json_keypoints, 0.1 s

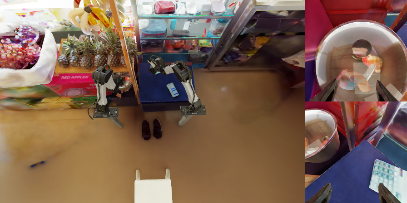R 455 -23 245, 51 56 -66, 74 -67 -1, 70. L 359 289 212, 75 -1 -66, -4 -100 -3, 65. Camera -338 -14 1498, 33 -1 -94, -3 -100 0
{"right": {"points": [394.6, -90.7, 323.5, 422.0, 6.9, 245.2, 488.5, -53.7, 244.6]}, "left": {"points": [268.8, 290.1, 291.2, 357.3, 246.6, 210.7, 360.3, 331.6, 213.0]}}

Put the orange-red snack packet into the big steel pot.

{"right": {"points": [394.6, -90.7, 323.6, 421.8, 7.1, 245.3, 488.7, -53.8, 244.7]}, "left": {"points": [262.2, 288.3, 298.7, 352.6, 243.5, 221.0, 355.0, 328.7, 221.4]}}
